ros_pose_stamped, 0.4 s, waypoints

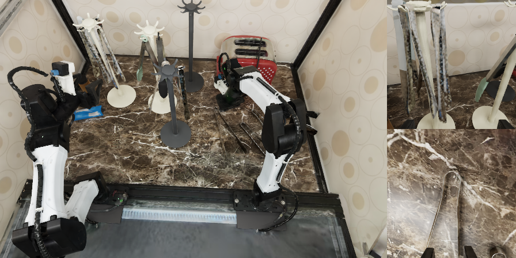R 370 -167 98, 14 14 -98, 46 -89 -6, 26. L 301 310 322, 96 -25 -14, -25 -97 1, 73. Camera -158 -40 862, 48 0 -88, 4 -100 2
right_pose: {position: {x: 0.3696, y: -0.1668, z: 0.0976}, orientation: {x: -0.968, y: -0.232, z: -0.082, w: 0.052}}
right_gripper: {position: 0.0260}
left_pose: {position: {x: 0.3012, y: 0.3104, z: 0.3220}, orientation: {x: 0.750, y: -0.094, z: 0.650, w: 0.085}}
left_gripper: {position: 0.0725}

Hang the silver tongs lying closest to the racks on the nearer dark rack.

right_pose: {position: {x: 0.3600, y: -0.1752, z: 0.0816}, orientation: {x: -0.978, y: -0.209, z: -0.029, w: 0.008}}
right_gripper: {position: 0.0264}
left_pose: {position: {x: 0.3010, y: 0.3101, z: 0.3213}, orientation: {x: 0.753, y: -0.092, z: 0.647, w: 0.084}}
left_gripper: {position: 0.0722}
